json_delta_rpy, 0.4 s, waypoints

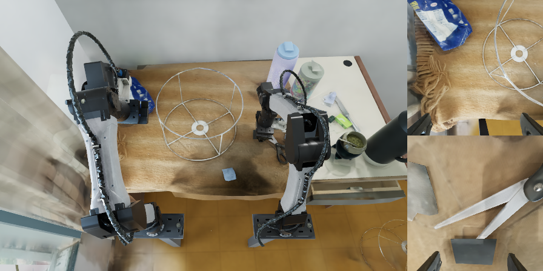R 370 -187 25, 0 0 -100, -100 8 0, 69. L 278 270 311, 49 -2 -87, -3 -100 0, 93. Camera -127 36 914, 48 2 -88, 1 -100 -2

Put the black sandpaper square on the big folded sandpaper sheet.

{"right": {"position": {"x": 1.5, "y": -0.7, "z": -17.7}, "rotation": {"roll": -0.3, "pitch": 0.8, "yaw": -0.5}, "grip": 0.65}}
